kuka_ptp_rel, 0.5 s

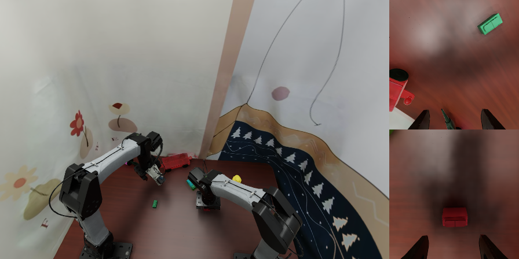R joints 47 98 64 -56 0 45, 198 -97 54, 0 -1 -100, 3 -100 1, 55. L joints -22 103 86 -74 0 105, 300 186 121, -3 1 -100, -79 61 2, 55. Camera -94 -54 865, 69 5 -72, 7 -100 1

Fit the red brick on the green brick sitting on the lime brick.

R: PTP_REL {A1 0.05, A2 -0.09, A3 -0.06, A4 -0.04, A5 0.03, A6 0.11}
R: GRIP(55.7)
L: PTP_REL {A1 -0.02, A2 -0.07, A3 -0.01, A4 -0.06, A5 0.05, A6 0.00}
L: GRIP(55.9)
